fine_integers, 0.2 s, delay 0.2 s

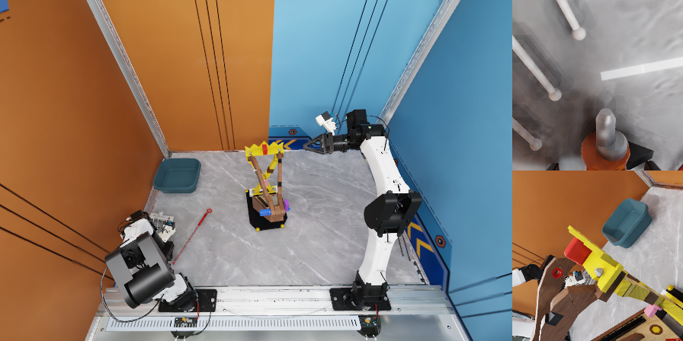R 435 -130 339, 13 96 -26, 60 -28 -75, 38. L 149 431 16, -7 2 -100, -20 -98 -1, 51. Camera -129 51 876, 64 1 -76, 0 -100 -1
43507,-13028,33941,-18020,-5111,-5710,3762,14859,43065,1586,-31088,3160,1163,5063

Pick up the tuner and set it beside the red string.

43527,-13022,33935,-18003,-5119,-5717,3786,14848,43081,1587,-31084,3159,1205,837
